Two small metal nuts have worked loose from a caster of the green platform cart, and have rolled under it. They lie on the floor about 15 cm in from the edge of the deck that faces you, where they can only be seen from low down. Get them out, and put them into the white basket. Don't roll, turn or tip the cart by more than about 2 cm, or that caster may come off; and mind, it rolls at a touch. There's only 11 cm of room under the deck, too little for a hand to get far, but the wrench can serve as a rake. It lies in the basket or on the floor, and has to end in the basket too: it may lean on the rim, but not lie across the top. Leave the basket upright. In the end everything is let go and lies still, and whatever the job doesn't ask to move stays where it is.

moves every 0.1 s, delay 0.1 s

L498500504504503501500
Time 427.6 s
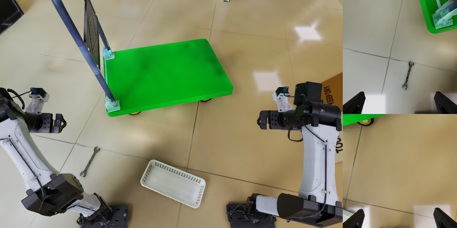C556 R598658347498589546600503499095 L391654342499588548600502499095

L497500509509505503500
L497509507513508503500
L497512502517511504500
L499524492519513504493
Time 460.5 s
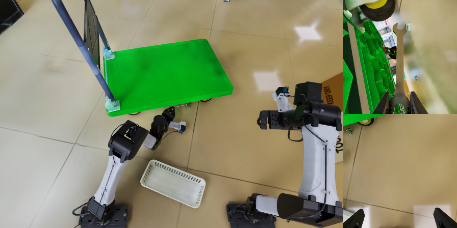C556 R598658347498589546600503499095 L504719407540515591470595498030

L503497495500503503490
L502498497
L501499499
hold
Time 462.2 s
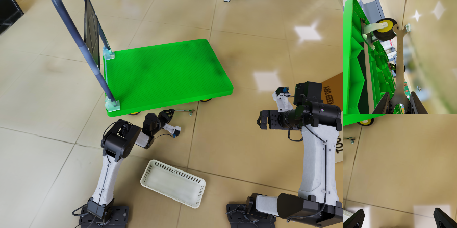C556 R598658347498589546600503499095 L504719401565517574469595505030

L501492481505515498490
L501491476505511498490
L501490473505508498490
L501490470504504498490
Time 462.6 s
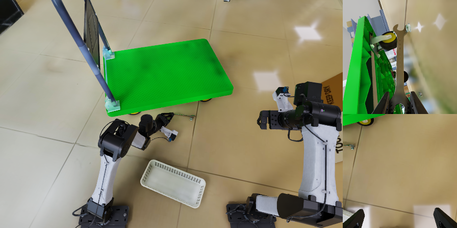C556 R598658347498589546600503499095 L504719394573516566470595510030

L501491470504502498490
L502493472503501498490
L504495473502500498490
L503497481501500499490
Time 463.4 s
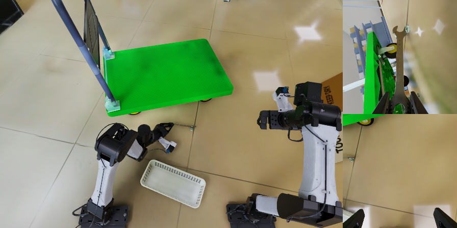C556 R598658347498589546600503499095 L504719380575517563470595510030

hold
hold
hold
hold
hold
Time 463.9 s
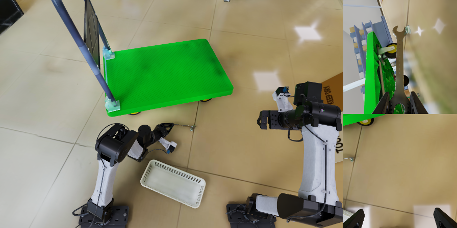C556 R598658347498589546600503499095 L504719380575517564470595511030

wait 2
L500501502499500499490
L500502502498500500490
L500500505
L500497508
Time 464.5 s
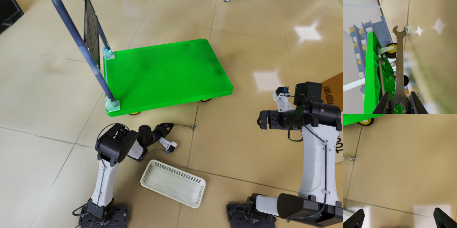C556 R598658347498589546600503499095 L504719380575517564470595510030

L499493512
L498489514499499501490
L494489516498494501490
L488488519497488501490
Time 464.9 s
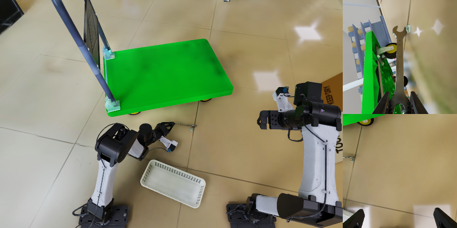C556 R598658347498589546600503499095 L505719381575519564469595507030

L481488519495478502490
L477488518494470502490
L474488508493465502490
L476488497492463502490
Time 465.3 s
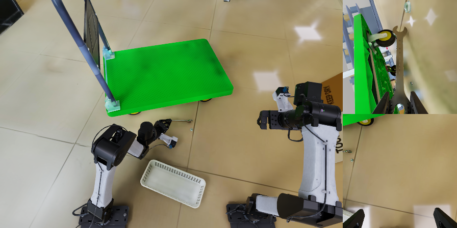C556 R598658347498589546600503499095 L500717385557526578466594494030

L474487491493462502490
L471486490495460503490
L468486490497458503490
L467485489499457503490
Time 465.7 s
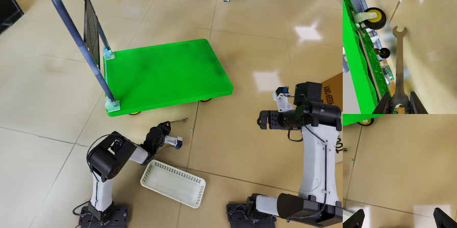C556 R598658347498589546600503499095 L497715379528535589466591476030

L467484490502457503490
L467482492505456504490
L472481502509458503490
L478480509512460502490
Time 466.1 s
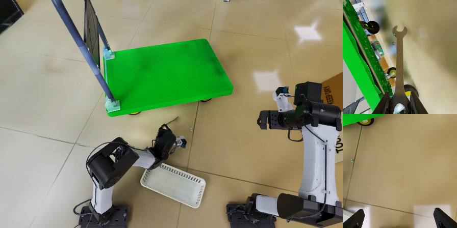C556 R598658347498589546600503499095 L491713374492535593471589465030

L486485526514465500490
L491492536514470500490
L491498546512476500490
L489502551510480500490
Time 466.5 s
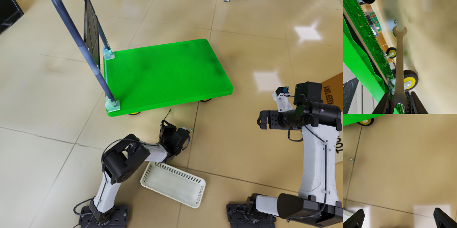C556 R598658347498589546600503499095 L492714383466525591477591467030

L485502554508483499490
L486503553507487500490
L492502546505491500490
L497503541504494500490
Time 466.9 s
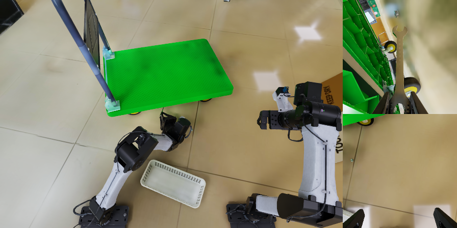C556 R598658347498589546600503499095 L488717399454520586481593468030

L500504534503496500490
L500505530502497500490
L498504523
L497503518501499500490
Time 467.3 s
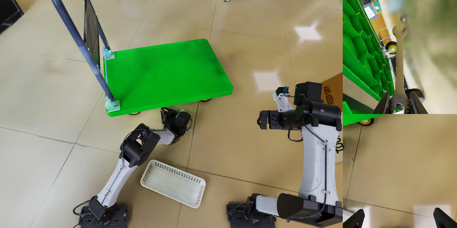C556 R598658347498589546600503499095 L489718407451518586483594471030

L497503512
L497503510
L497503509
L497503508
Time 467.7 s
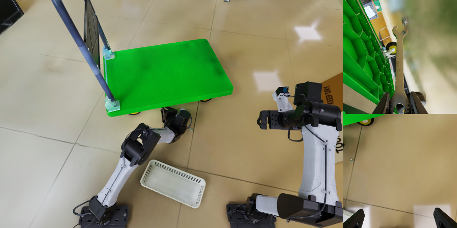C556 R598658347498589546600503499095 L489718408451517585483594471030

L496503508
L497503508
L496503507
L497502504
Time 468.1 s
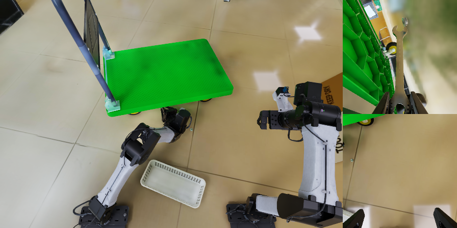C556 R598658347498589546600503499095 L489719410451517585483594472030

L499502501
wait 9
L503499500500500499490
L505496500502501498490
L508493500503503497490
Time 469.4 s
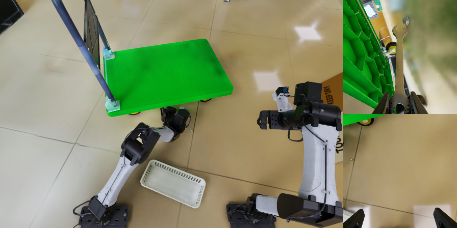C556 R598658347498589546600503499095 L488719410451517585483594472030

L511490500504506496490
L513489500505510496490
L512489500505512497490
L511488500504515498490
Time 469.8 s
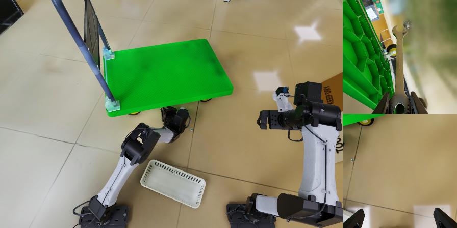C556 R598658347498589546600503499095 L489719411455516588483595475030

L511486500502518499490
L511486500501519500490
L512485500500520501490
L512486500500520501490
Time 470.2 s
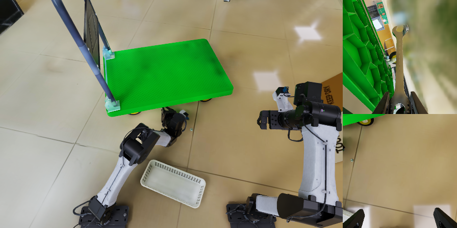C556 R598658347498589546600503499095 L491720410468515594480596478030

L513487499500521501490
L514487498500521501490
L516487497500521501490
L515488496500521501490
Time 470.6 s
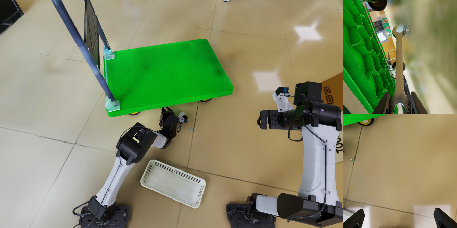C556 R598658347498589546600503499095 L492720410483515597477595481030

L515488495500521501490
L514488494500520501490
L514489494500520501490
L514489493500520501490
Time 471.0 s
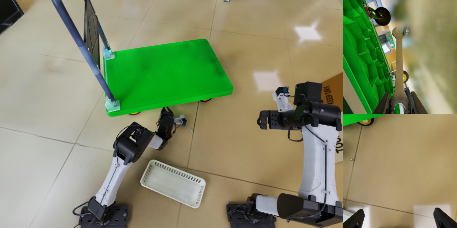C556 R598658347498589546600503499095 L494720409499516599473595485030

L514489492501520501490
L513490491500520501490
L514490490500521501490
L513491490500520501490
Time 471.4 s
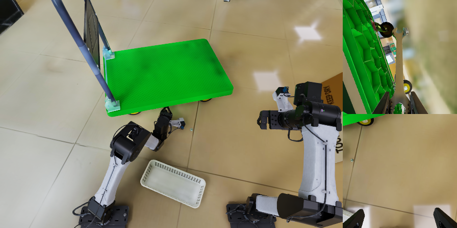C556 R598658347498589546600503499095 L496720408515516598471595489030

L513492489500520501490
L512493489500518501490
L511494489499517502490
L508494490498513502490
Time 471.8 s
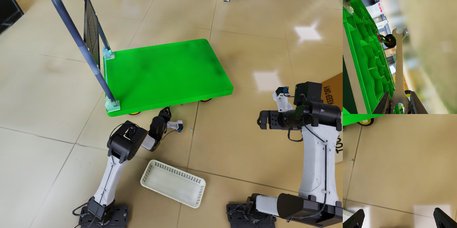C556 R598658347498589546600503499095 L497720407529515594470595494030

L506495491498510502490
L505496492498507501490
L504496493498505501490
L503496494498503501490
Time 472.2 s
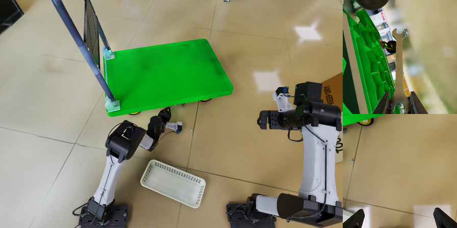C556 R598658347498589546600503499095 L498720406535516592469595496030

L502496494498503501490
L501496494498502501490
L501496495
L501497498
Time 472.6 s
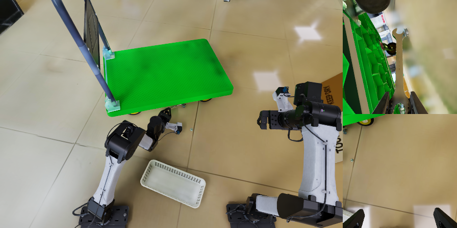C556 R598658347498589546600503499095 L499719405537517591468595495030

L500498499
L500498500
hold
hold
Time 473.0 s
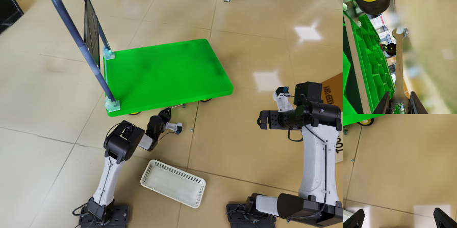C556 R598658347498589546600503499095 L499719405537518591468595494030

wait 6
L500498499500502500490
L502498498499504500490
L503498496499508500490
L504499495500511500490
L503499493500513499490
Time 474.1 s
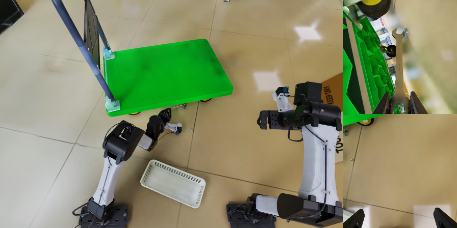C556 R598658347498589546600503499095 L499719404541519589467594495030

L503498492501515499490
L504499490500517499490
L505499489500518500490
L505499488500519500490
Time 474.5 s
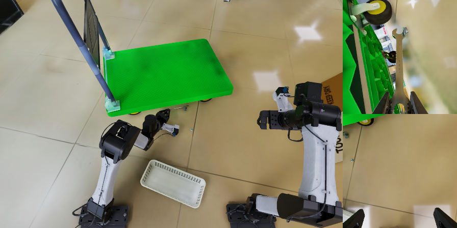C556 R598658347498589546600503499095 L498719402552520583468595498030

L505499487500519500490
L505499487500519500490
L505500486501519499490
L506497484502518499490
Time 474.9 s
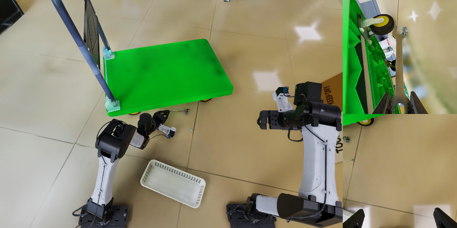C556 R598658347498589546600503499095 L498719400564520574467594503030

L506495482504517498490
L506494478504515498490
L506492474504512498490
L504494473503509498490
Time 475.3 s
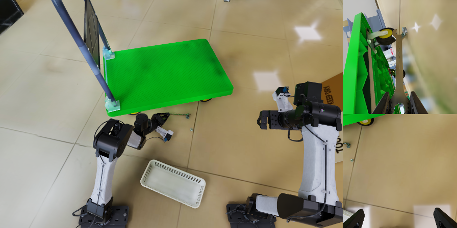C556 R598658347498589546600503499095 L498719394573519566468595507030

L504495475502506499490
L504498481501504499490
L503500486500503499490
L505500491500503499490
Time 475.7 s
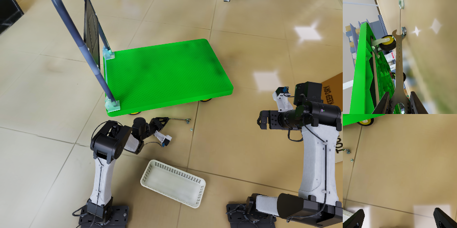C556 R598658347498589546600503499095 L497719388574520564468595507030

L506500493500503499490
L506500495
L506500495
L506500495500503499490
L506500495500503499490
L506500496
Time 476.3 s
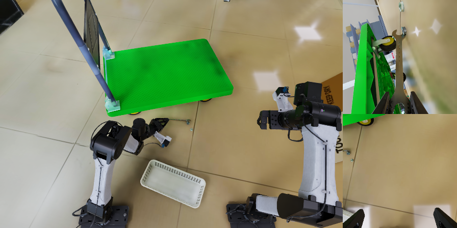C556 R598658347498589546600503499095 L497719387575520563468595508030

L504500497
L502500499
hold
hold
